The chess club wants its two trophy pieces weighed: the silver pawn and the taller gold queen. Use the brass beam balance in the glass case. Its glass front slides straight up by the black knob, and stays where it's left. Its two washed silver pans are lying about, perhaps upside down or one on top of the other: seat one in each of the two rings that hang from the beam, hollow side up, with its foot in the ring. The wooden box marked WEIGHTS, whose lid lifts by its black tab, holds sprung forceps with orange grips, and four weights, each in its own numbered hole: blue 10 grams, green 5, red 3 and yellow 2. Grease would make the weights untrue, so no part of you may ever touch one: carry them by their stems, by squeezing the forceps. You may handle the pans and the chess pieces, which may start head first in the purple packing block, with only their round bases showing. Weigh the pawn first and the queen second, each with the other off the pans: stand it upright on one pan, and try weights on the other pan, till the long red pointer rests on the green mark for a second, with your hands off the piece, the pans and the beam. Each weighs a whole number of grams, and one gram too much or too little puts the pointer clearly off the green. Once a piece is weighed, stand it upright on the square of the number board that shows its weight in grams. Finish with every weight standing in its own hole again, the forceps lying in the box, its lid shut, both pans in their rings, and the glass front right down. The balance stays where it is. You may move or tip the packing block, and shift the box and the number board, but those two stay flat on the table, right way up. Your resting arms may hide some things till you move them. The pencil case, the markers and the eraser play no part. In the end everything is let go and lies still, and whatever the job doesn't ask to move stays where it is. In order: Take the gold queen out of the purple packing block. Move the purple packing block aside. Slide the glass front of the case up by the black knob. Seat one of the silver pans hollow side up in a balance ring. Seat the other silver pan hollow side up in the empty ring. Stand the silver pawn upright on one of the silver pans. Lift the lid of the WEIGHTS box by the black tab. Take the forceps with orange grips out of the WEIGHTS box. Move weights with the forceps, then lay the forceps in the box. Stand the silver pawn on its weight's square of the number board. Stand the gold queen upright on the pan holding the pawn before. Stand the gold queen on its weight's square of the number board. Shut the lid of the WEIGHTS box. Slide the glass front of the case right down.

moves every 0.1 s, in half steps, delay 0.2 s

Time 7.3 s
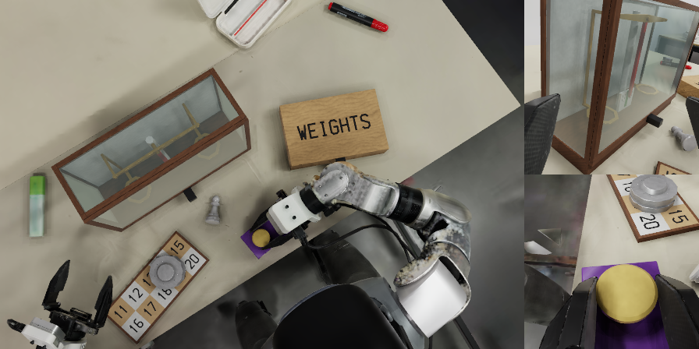C579 R501716265426545449444501583030e577702274 L439699255530495595593481470052e466701195

R502446501 L568458524491504473500
R501446503 L571472519491512470500
R501442503503500499500 L574478519492518469500
R502452504 L562486514496516473500
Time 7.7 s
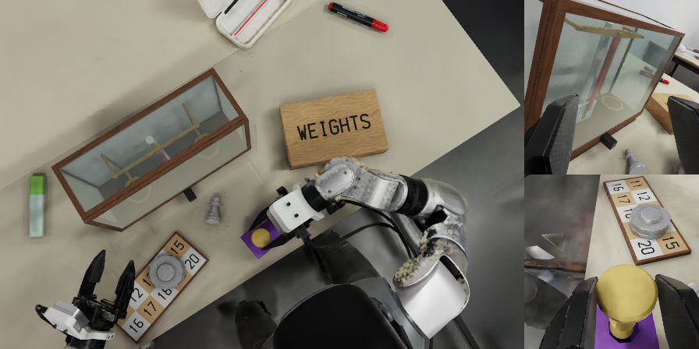C579 R501706265427544448443501582030e575700278 L452691260532497595588463470049e470703189

R498470506509498504500 L564488515496516473500
R495482508518496509500 L572488518494518472500
R495484508520496510500 L564488515495518475500
R492490509524494511500 L570486514492518476500
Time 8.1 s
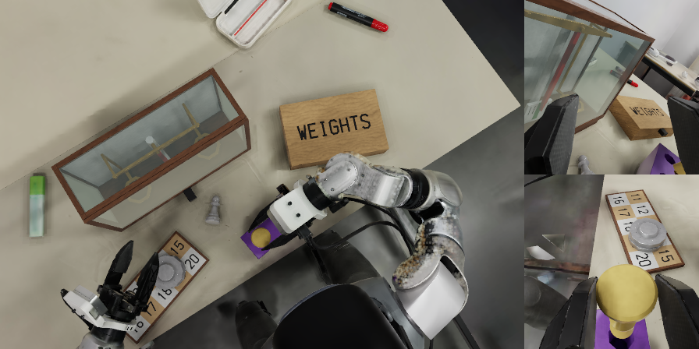C579 R501699265427545449441496581030e573697281 L463689263539494592577448463049e471704190

R492494509527492513500 L573484516490518472500
R491496511527492513500 L574482514491518473500
R489494510532492516500 L546490506494512484500e501502506
R489494510536490518500 L522496500497506493500e499498497
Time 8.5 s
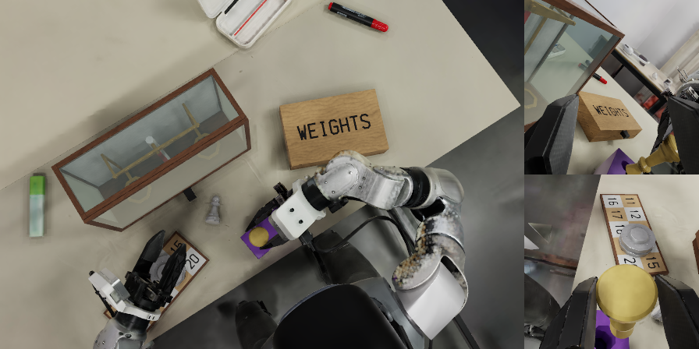C579 R500698265426547451438481576030e573696282 L474686267547492588565436460049e472706193

R486494510541488522500 L507498500
R486494510543486523500 L503496499
R486494510544488521500e507484507
R487494513544488521500e507484507
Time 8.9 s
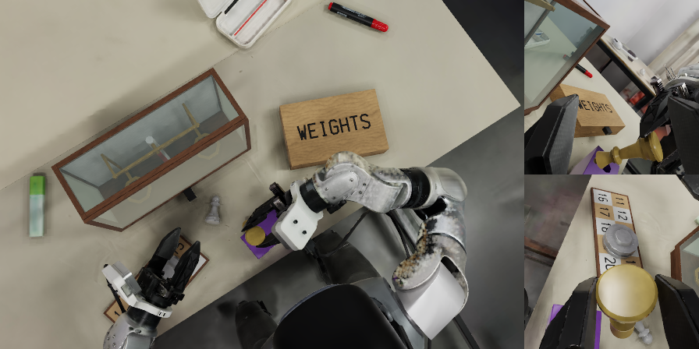C579 R499697265424548455436462567030e574695282 L477686267549493587563434459049e472706193

R487494513543488523500
R485492512543486523500
R486494515543488523500
R487496513542488520500
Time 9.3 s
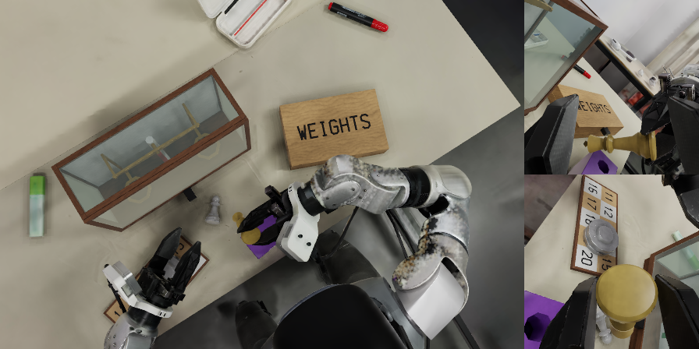C579 R497696266422548460438437546030e575693283 L477686267549492587562433459049e472706193

R485494512541488522500
R487494513541488522500
R485492512543488523500
R487492513543488523500
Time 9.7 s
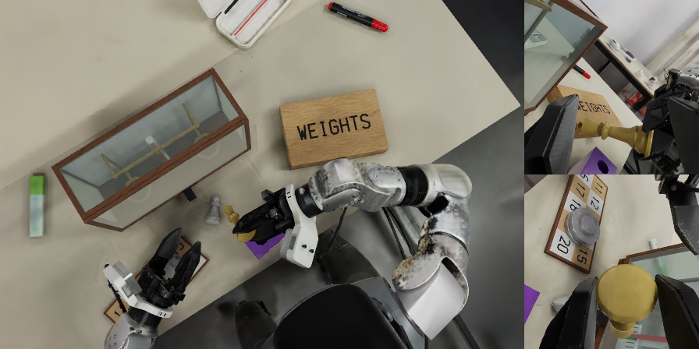C579 R495696267419547465444421525030e575693283 L477686267549492587562433459049e472706193

R487492513544488521500 Le503506509
R487494513544488521500 Le502506511
R485492512544488521500
R487494513541488522500 L499506502
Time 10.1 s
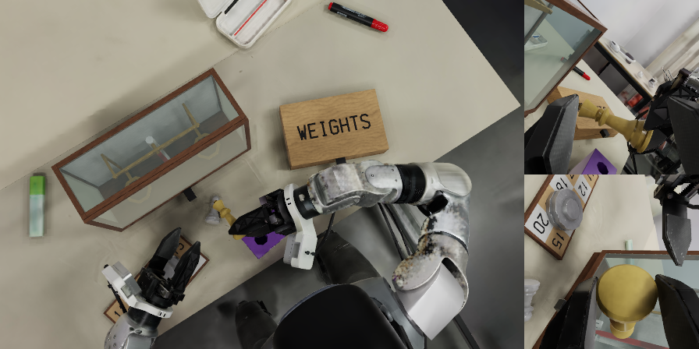C579 R493695268416544469454411500030e574693284 L477685266549491587561433458049e472707194

R487492513541488522500
R488494511541488522500
R486492510543488523500
R486492510541486522500
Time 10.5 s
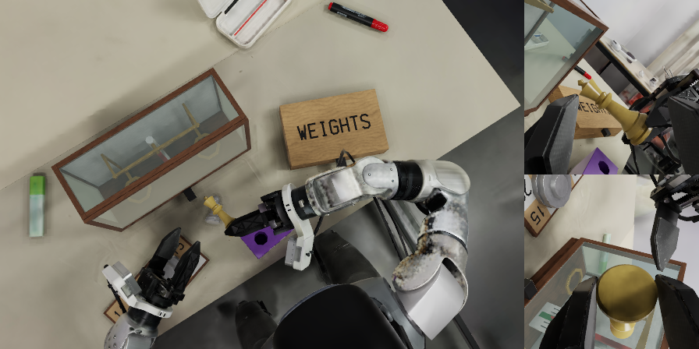C579 R491694269413541472465409478030e573692284 L477686267549492587562433459049e472707194

R486492510541486522500
R486492510541486522500
R486492510541488522500
R485490512543488523500
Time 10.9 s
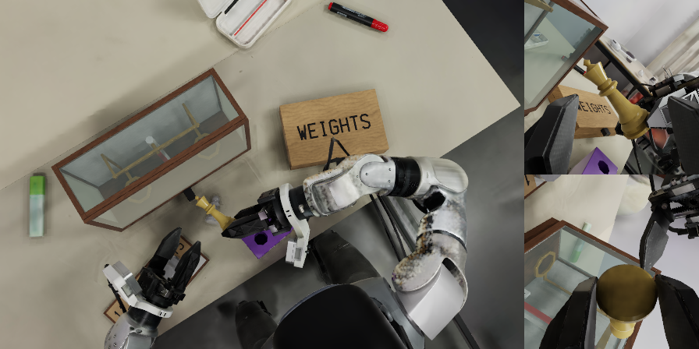C579 R489694269410536473481415451030e572692285 L477686267549492587562433459049e472707195

R487488513543488523500
R487486513543488523500
R487486513541488522500
R485486512541488522500
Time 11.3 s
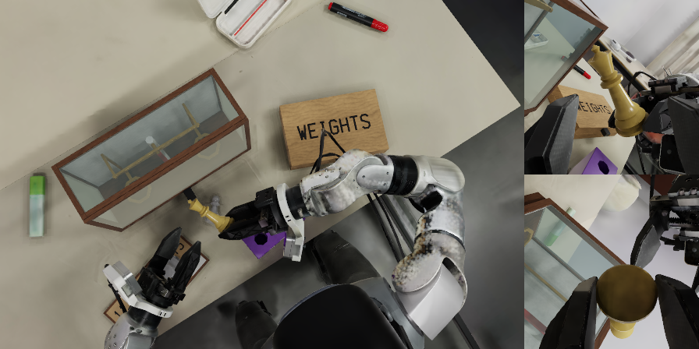C579 R487693270409531474496428431030e571692286 L477686267549492587562433459049e472707195

R486488515541488522500
R486488515541488524500
R486488515541488524500
R486486515541488524500
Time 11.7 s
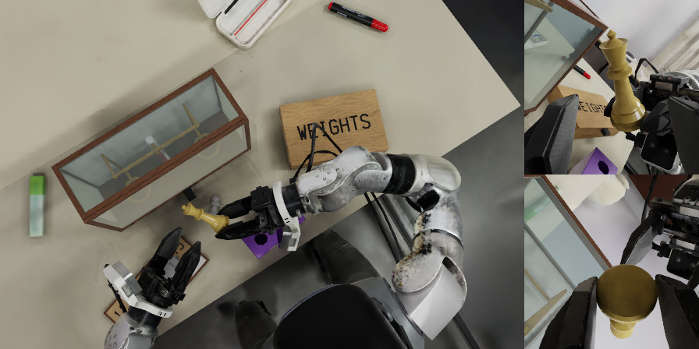C579 R485692271408526472510446416030e570692286 L477686267549492587562433459049e472707195

R491488511528494516500
R493490507515498510500
R495490504504500505500
R497490505
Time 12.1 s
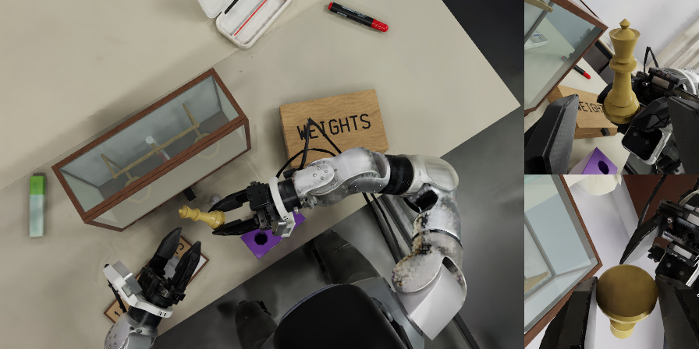C579 R484692272407523471519462409030e569692286 L477686267549492587562433459049e472707195

R497490505
R497490505
R497492508
R498496506
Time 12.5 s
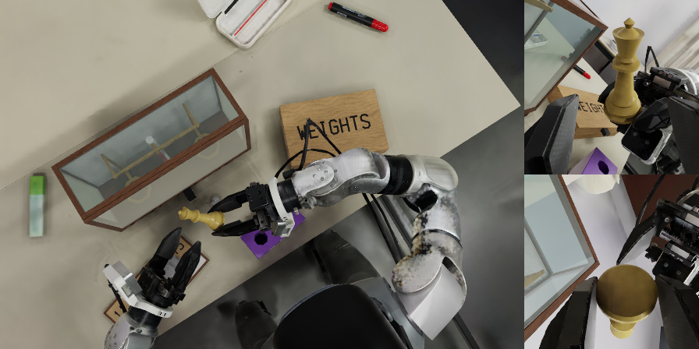C579 R484691272407522471520463409030e569692286 L477686267549492587562433459049e472707195

R500496504
hold
hold
hold
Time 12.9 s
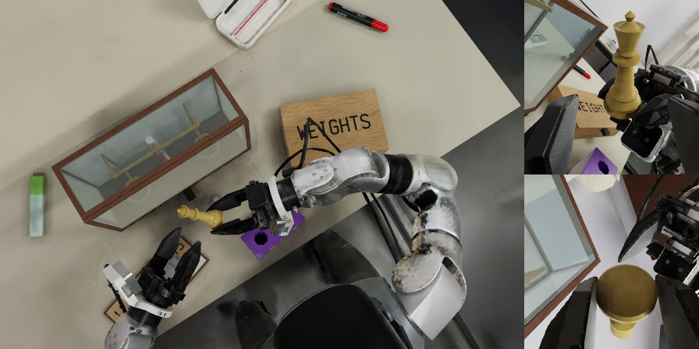C579 R483691272407521471520463409030e569692286 L477686267549492587562433459049e472707195

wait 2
L506496513
L513494525
L514492526
L513494520
